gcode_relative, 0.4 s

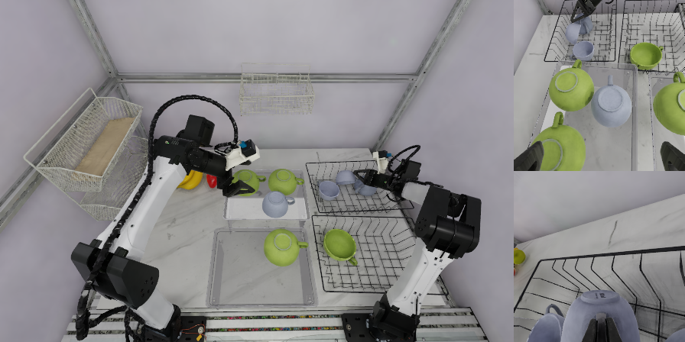R 523 -374 94, 72 58 -40, 30 -77 -57, 8. L 340 74 306, 15 -78 -61, -99 -12 -10, 91. Camera -55 59 796, 64 -1 -76, -1 -100 1

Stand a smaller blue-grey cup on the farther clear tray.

T1 G91 G1 X-9.6 Y16.8 Z50.9 A-0.7 B-3.4 C2.5 S0.0
T2 G91 G1 X15.4 Y-16.2 Z-2.4 A0.7 B-0.9 C-3.2 S92.0
